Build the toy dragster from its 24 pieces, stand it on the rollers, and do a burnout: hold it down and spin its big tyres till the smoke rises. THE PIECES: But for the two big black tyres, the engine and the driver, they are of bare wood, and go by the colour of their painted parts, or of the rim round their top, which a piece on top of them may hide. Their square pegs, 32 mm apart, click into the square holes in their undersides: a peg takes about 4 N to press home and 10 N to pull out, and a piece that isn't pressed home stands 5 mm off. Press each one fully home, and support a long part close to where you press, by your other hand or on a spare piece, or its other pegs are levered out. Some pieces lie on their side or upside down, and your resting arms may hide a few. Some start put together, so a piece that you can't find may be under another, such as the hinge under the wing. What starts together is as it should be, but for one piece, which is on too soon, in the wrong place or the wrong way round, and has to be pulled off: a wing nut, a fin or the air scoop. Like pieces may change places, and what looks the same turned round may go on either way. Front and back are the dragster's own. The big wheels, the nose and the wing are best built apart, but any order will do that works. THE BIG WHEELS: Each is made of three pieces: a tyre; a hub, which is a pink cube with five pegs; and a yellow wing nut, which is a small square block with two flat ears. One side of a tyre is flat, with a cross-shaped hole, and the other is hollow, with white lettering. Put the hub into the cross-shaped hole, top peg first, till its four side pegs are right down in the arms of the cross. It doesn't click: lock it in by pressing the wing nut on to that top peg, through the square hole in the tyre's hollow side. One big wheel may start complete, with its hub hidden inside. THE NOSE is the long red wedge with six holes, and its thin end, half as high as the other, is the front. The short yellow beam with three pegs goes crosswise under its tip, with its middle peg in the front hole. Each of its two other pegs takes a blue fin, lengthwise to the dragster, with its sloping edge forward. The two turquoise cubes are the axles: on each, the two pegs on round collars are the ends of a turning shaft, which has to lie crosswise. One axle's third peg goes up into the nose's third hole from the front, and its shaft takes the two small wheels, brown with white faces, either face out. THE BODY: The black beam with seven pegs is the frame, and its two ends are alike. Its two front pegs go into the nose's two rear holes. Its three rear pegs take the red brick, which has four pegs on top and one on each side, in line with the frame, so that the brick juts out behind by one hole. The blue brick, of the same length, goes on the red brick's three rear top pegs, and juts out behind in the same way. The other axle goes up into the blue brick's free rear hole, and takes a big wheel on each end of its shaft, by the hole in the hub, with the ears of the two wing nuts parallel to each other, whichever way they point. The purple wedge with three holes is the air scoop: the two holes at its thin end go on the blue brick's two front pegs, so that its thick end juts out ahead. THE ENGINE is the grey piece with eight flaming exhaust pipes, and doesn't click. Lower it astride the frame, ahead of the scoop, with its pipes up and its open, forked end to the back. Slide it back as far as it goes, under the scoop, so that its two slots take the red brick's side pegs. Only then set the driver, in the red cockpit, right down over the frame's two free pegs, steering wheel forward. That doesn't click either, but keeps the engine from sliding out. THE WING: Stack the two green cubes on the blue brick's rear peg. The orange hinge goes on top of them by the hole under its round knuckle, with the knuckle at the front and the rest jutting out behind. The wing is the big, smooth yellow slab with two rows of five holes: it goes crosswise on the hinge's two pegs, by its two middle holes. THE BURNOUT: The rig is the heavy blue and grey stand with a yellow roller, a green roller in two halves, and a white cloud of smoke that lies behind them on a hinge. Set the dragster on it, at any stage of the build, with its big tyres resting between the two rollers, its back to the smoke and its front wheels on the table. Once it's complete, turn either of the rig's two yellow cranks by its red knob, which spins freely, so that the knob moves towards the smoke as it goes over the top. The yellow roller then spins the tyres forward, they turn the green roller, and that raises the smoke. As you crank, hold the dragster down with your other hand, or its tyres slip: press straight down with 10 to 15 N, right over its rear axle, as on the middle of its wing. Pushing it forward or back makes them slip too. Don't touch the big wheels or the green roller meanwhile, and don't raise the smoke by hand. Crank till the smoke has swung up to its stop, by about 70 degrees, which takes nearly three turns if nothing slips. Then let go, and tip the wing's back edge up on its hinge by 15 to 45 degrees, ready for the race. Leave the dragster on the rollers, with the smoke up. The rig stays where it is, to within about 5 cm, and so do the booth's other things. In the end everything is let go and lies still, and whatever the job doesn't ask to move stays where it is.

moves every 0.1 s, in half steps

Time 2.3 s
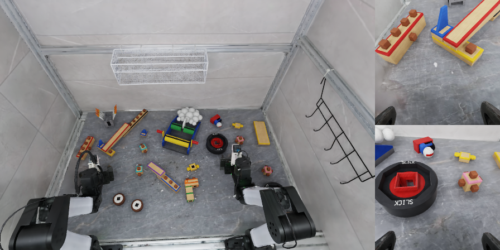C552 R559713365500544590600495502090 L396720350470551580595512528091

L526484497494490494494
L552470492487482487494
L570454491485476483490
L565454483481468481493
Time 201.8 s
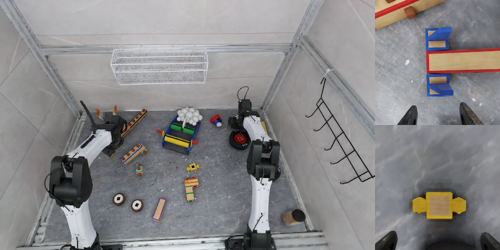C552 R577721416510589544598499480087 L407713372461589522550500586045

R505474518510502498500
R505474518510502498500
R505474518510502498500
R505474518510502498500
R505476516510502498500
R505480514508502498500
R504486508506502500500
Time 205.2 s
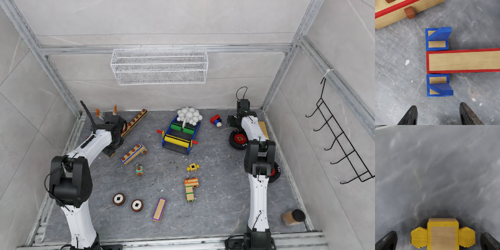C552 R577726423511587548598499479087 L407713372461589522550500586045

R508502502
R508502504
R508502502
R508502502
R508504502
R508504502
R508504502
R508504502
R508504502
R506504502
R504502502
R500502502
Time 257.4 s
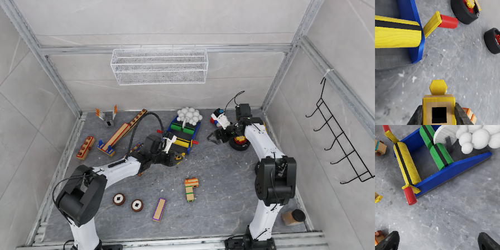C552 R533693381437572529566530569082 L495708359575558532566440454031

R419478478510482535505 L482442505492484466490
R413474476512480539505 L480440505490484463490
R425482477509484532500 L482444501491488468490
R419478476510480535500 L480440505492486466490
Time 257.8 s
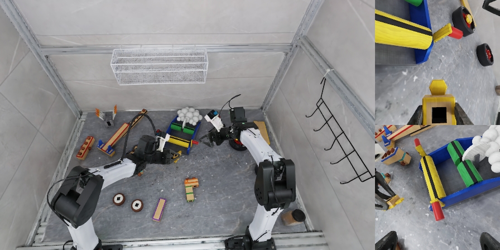C552 R523691378427562527557534575087 L492706360578553535563431465031

R415474476514478537500 L480438505492486464490
R427478477513480533500 L482442501493490468490
R423474475513478533500 L478440501492488466490
R419468474516476535500 L476436503492488464490
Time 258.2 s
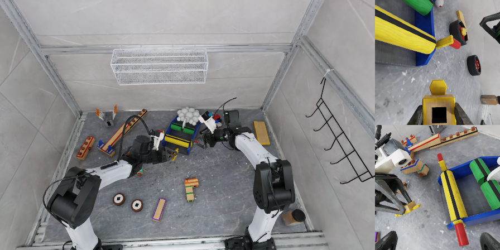C552 R512687375416549523544536582087 L489703361581545538555420479030

R431476475513478531500 L480440499493490468490
R423484471513476533500 L478438503492490466490
R419488472512474535500 L476438501490490461490
R433496475509478530500 L478442499493494468490
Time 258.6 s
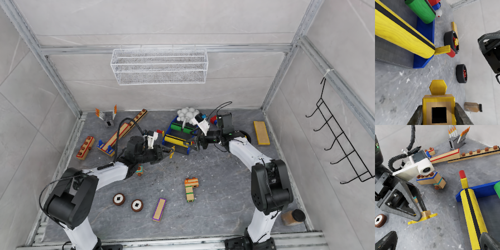C552 R501684371408535517530535589087 L485700363583538542545411491030

R431490477511478531500 L474440499492494466490
R431490479511480531500 L472434501490492461490
R433494485511482527500 L466436500484492457490
R436500489509484522500 L462438502482492455490
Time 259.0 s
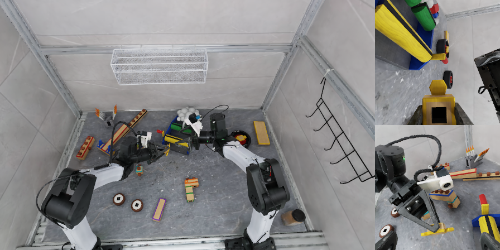C552 R490678368403521511517531594087 L480697365584530545531405504030

R446508500505492516500 L462442502480492455490
R454516508502498510500 L462448500478494455490
R458524508498500506500 L464450498478496455490
R459530510 L464450498478498457490
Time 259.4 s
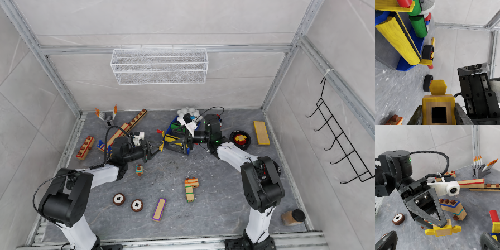C552 R484677367402516508512529595087 L473692367586518548510402519030

R465528512 L470458497482502463490
R469524515 L474466495483504469490
R477520515 L480476493485504475490
R483518515 L482482491487504479490
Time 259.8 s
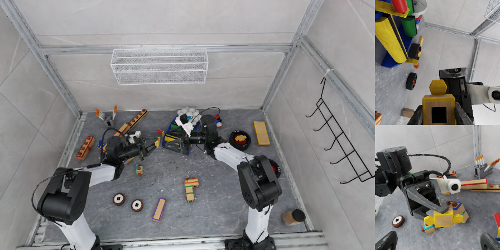C552 R481678367402516508512530595087 L469687369587510549495404528030

R487520515 L484486489491504484490
R489522514 L486488489493504486490
R489522514 L488492489494504490490
R489522512 L488492491496504490490
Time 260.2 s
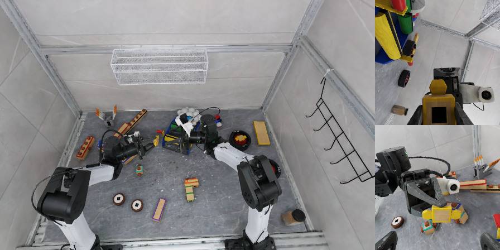C552 R481678367402515508513530595087 L468686369587506548489406533030

R489522512 L492492496500502494490
R489522512 L496490500502498496490
R489522512 L500488504506496498490
R489522512 L500486506506496498490
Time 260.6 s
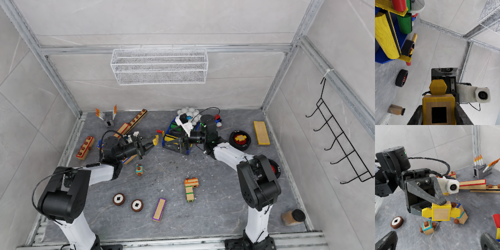C552 R480679368402515509513530595087 L467685370587506549487407534030

R492520510 L498486506508496498490
R494510506 L496486506506496498490
R498500504 L496486504508498498490
R498496502 L498486502508498500490
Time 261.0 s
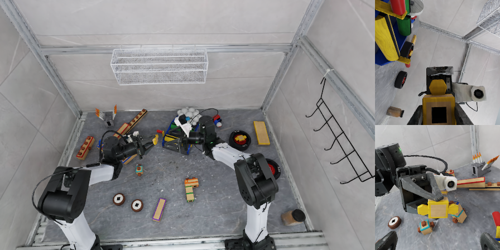C552 R480681369402516509514531594087 L467685370586505550486407534030

L498486502508498500490
L498488502506498500490
L498488502506500500490
L498488500506500500490
L498488500506500500490
L498488500506500500490
L498488500506500500490
L498488500506500500490
L498488500506500500490
L498488500506500500490
L500488500506500500490
L500488500506500500490
L500488500506500500490
L500490500
L500490500
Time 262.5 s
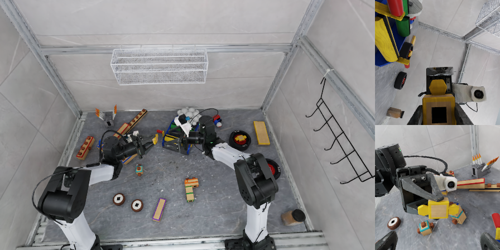C552 R479680369402515509514530594087 L467685371586505551486407533030

L500490498
L500492498
L500492498
L500492498
L500492500
L500492500
L498492500
L498492500
L500492500
L500494498
L500492498
L500492500
R492502500500498502500 L500494498
R486506499 L500494498
R486506499 L500494500
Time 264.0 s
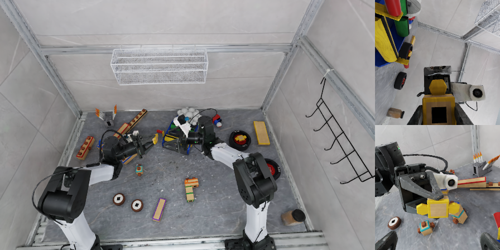C552 R478682369402516508513532594087 L467685371586505551486406532030

R486502499502496504500 L498494500
R486496503504498504500 L498494500
R486494503504498504500 L500494500
R486494499504498504500 L500494498
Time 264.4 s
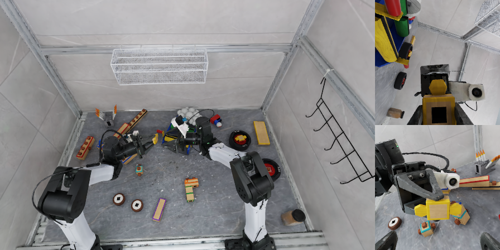C552 R476683369401516507512533594087 L467685371586505551486406532030

R488492499504498504500 L500494498
R492494502 L500494498
R494492504 L500494498
R498492504 L500494498
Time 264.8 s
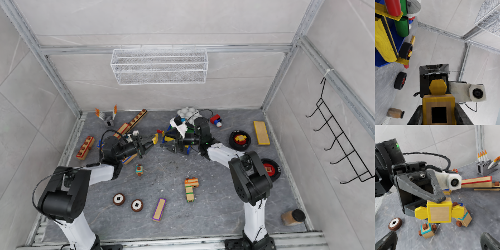C552 R475684369401515506511533594087 L467685371586504551486406532030

R498490502 L500494498
R500492502 L500494498
R500492502 L498494500
R500492502 L498494500
R500492502 L500494500
R500492502 L500494498
R500494502 L500494500
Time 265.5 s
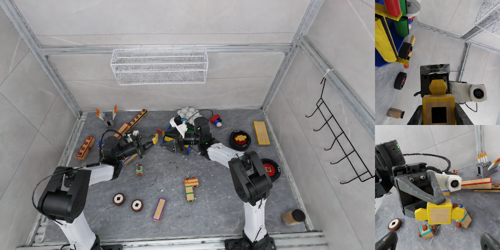C552 R475683369401514506511532594087 L467684371586504551486406532030

R500496502 L500494500
L500494500
L498494500
L498494500
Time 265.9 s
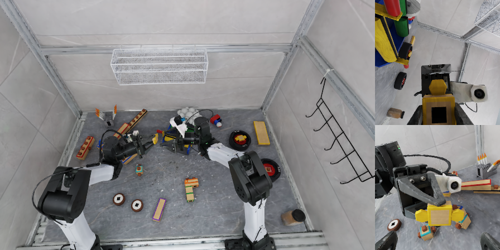C552 R474683369401514506510531594087 L467684371586504551486406531030

R488502501 L500494500
R480504501 L500496498
R478502501 L500496498
R480502501 L500496500
R484500505 L500496500
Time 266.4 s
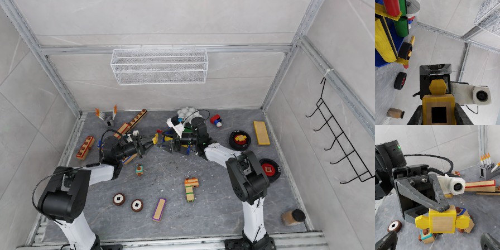C552 R471683368401514505509531595087 L467684371586504551486406531030

R484502507 L500496500
R484502507 L500496500
R484504505 L500496500
R486502505 L498496500
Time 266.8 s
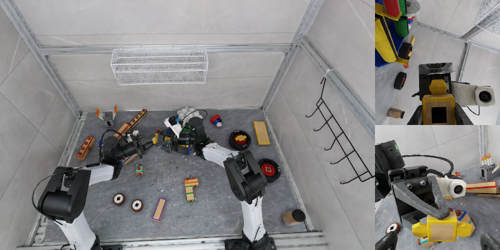C552 R468684369401514505509531594087 L467684371586504551486406531030

R488502505 L498496500
R492500506
R496500506
R498500504
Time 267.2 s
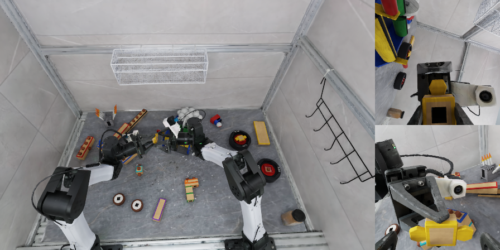C552 R467684369401514505509532594087 L467684370586504551486406531031

R500500504
R500500504
R498500504
R498500504
R500500504
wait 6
R498500502500500500460
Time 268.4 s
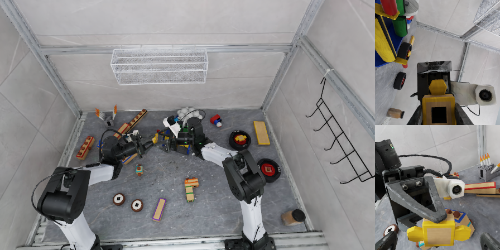C552 R467684369401514506510531594078 L467684370586504551486406531031

R498498500500500500460
R500500500500500500460
R500500500500500500460
R500500500500500500460
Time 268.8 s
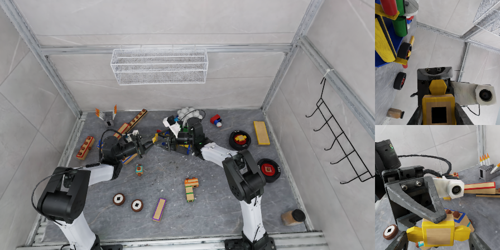C552 R467684369401514506510531594063 L467684370586504551486406531031

R500500500500500500460
R500500498
R500500500
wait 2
L500502500500500500526
L500502500500500500525
L500500500500500500522
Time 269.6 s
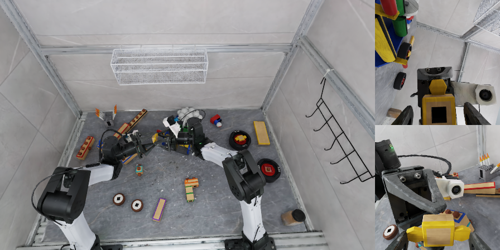C552 R467684370401514507511531594063 L467684370586504551486406531054

hold
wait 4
L483494487502500500500
L465486474504500500500
L446488460
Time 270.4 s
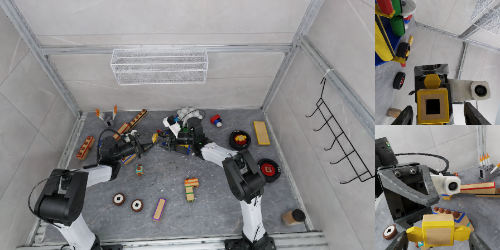C552 R467684370401514507511531594063 L464681369586503552486405529055

L432498453502502500500
L428516451500504504500
L432530447498504508500
L448530456497498512500
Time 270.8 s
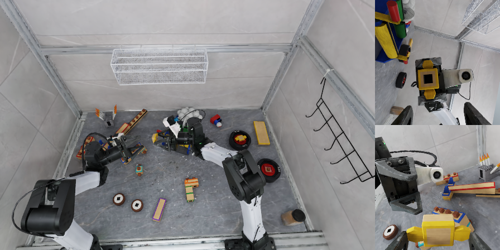C552 R467684370401514507511531594063 L451680363584503554487404525055

L463530466497490516500
L473532477495484518500
L471538487493478518500
R528508495496504494490 L457546484491472526500
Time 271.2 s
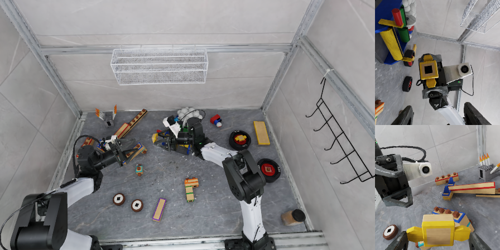C552 R467684370401514507511531594063 L447679359580507560493402520055

R556516493493510486490 L447548478490468534500
R554516490493508486490 L459546480489476528500
R573510485491514482490 L463550480489480528500
R583500482491516480490 L463560480483482529500
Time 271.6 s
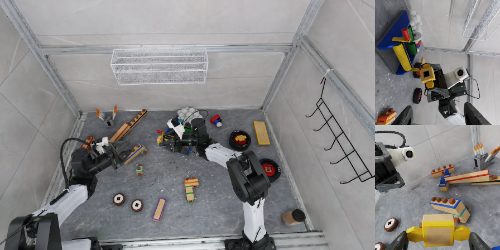C552 R474687369403521510517536592063 L442679356570515569505401516055

R587502474487518477490 L461562476481482529500
R593504474485518477490 L461546476484482533500
R597514474481520475490 L461540476486484535500
R591524472479518475490 L461538480486484533500
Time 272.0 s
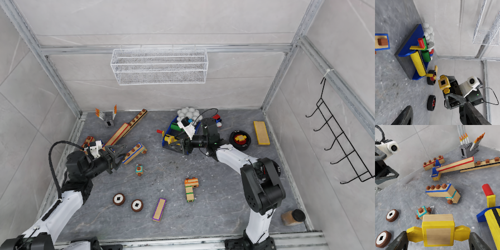C552 R487686367407531518530539587063 L436680352561526575519403518055

R594528468479518473490 L461534480486486535500
R596528464477518471490 L459532480486488537500
R592526462477516473490 L463534478484488535500
R596526462477516473490 L461534476482490537500
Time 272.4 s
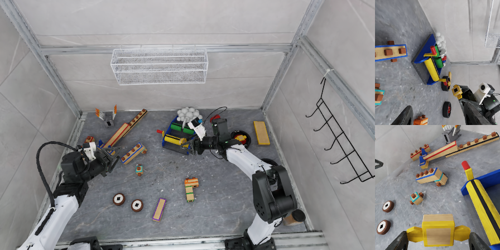C552 R500687366413543524543543580063 L432680349552536578534408520055

R598528458475516473490 L461536472480492537500
R590530456475516475490 L463534474480492535500
R592524456477516473490 L461534472480494537500
R594518458477516473490 L461536470478496539500
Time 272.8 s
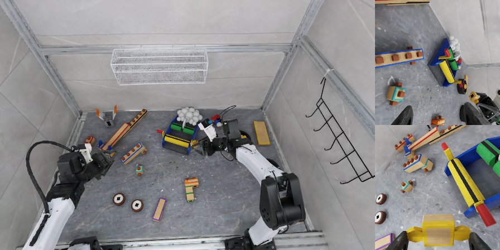C552 R513689364421554528556544570063 L427681346542548577549416525055

R586514460479514475490 L463532472478496535500
R588512462479514475490 L463530470478498535500
R588506462481514475490 L463532468476500537500
R584502464483514477490 L465530470476500535500
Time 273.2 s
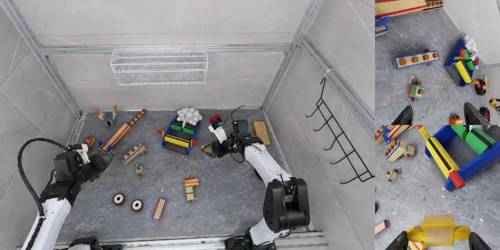C552 R527692362431566529567544560063 L422682343532558575563428529055

R588502460481514477490 L465532470474502535500
R590504458479514475490 L463538468470504535500
R582502458479512477490 L465540470470504533500
R584508456477514477490 L465540468468506533500
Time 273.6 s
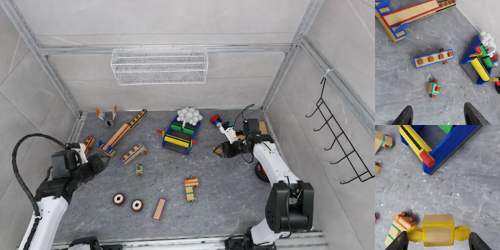C552 R540693360442576530577541549063 L418682340523568570574441532055

R584514454475514477490 L465540466468506533500
R580518456473512479490 L465534466469506531500
R584516456473512477490 L465532466468508533500
R586516456471514477490 L466532464467510533500
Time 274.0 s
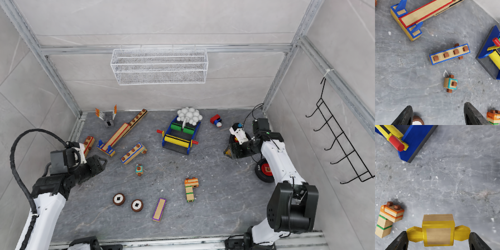C552 R553694358453584528586535537063 L414683337515576563584457533055

R578520455471512479490 L467532467469508531500
R580524452469514479490 L468532465467510531500
R584524450469514479490 L466530462465512530500
R578520451469512481490 L468528465467512527500
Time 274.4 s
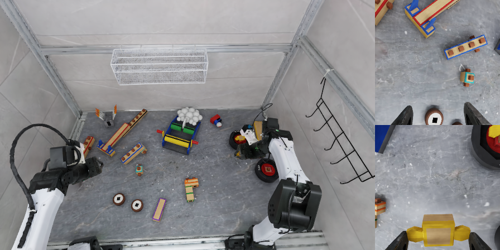C552 R566696356465591524592529525063 L410683334506583556591473531055

R580520452469512479490 L468528465465512526500
R580520452467512478490 L468530461463514528500
R574518451469512481490 L470528463463512526500
R580518450469514481490 L472528463465514524500
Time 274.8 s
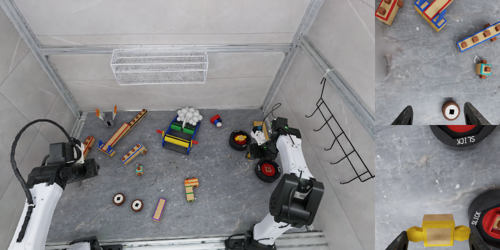C552 R579697355478596518597520514063 L406684331499588547596487526055

R580518448467516480490 L472526463463514524500
R574516449469516483490 L474526465465512520500
R574516453469518483490 L476524465465512518500
R570516457471520483490 L476524465467512517500
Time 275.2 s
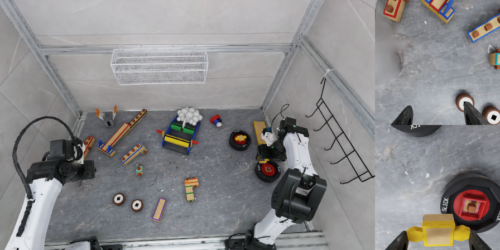C552 R592699353490599512599510503063 L403684329493592539598499519055

R552512460475516487490 L481522469471508513500
R544510466476514489490 L493524484482500501500
R539508470478514489490 L504526496488494491500
R529508471482512493490 L506526500490492490500
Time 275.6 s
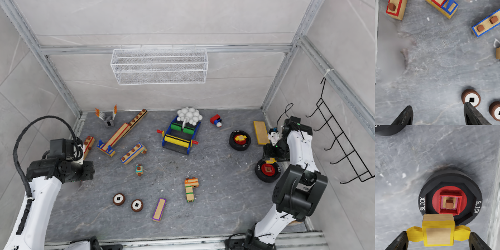C552 R600700353498600508600502496063 L402684328491592537599503516055

R525516469484510495490 L504526498490492492500
R519520469484508495490 L504526496490492494500
R515520473486506497490 L502526494488494493500
R507526472486504499490 L502526492488494493500
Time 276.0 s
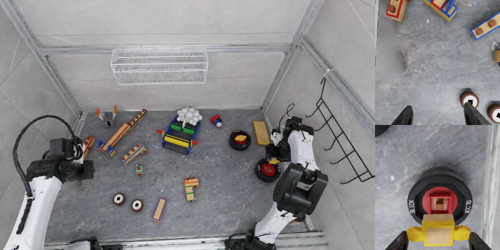C552 R603701353502600507600499492063 L402684329492592538598502517055

R503528470486504501490 L502528490486494493500
R499530468486502503490 L502528492486494493500
R496536464484502505490 L502528490486496493500
R494540462484502505490 L502528490486496493500
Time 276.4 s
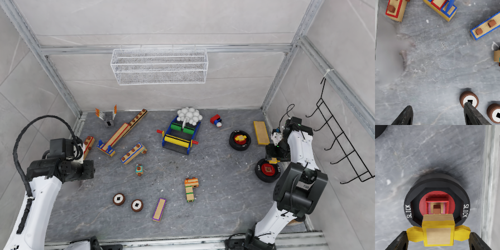C552 R604703354503600507600498492063 L403684329492592538598501517055

R494536462484502505490 L502528490488496493500
R494534462484502505490 L502526490488494495500
R494526464486502505490 L502526490486494495500
R494524464486502505490 L502528490486494495500
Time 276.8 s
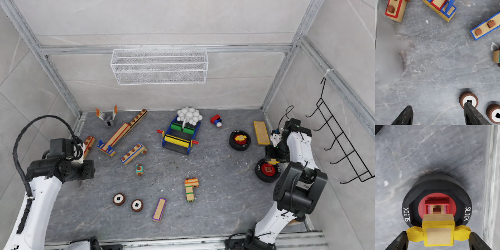C552 R604705354503600507600497492063 L403684329492592538598501518055

R494522462484502505490 L500528490486494495500
R494520462484502505490 L500528490486494495500
R494520462484502505490 L500528490486496495500
R492520462484502505490 L502528490486496495500
R492520462484502505490 L502528490486496495500
R492520462484502505490 L502528490486496495500
R492520460484502505490 L502528490486496495500
R492520460484502505490 L502528490486496495500
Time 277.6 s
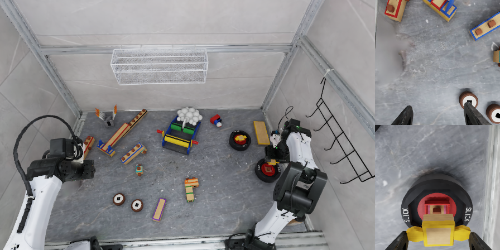C552 R604706354503600507600497492063 L403684329493592538598501518055

R494516464486502505490 L502524490488496495500
R495512470488502505490 L503518488490496496500
R493512470488502505490 L503512488494498498500
R493512470488500505490 L502508490494498498500
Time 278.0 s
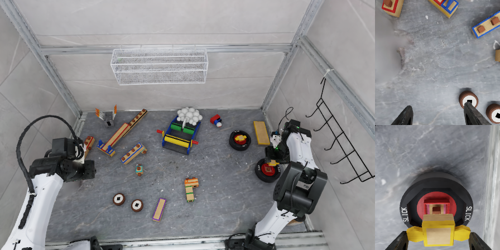C552 R604706353503600506600497491063 L403686329493593535598500519055

R493512470488500505490 L502508490494498498500
R493512470488500505490 L500506490
R491512470488500505490 L500506490
R491512470488500505490 L502506490
R493510474488500503490 L502506490
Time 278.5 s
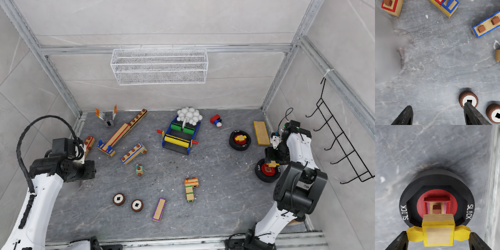C552 R604707352502600505600498491063 L403686329493593535598500519055

R493508478490500504490 L502506490
R495506480492500504490 L500506490
R495506482492500504490 L500506490
R495506482492500504490 L502506492
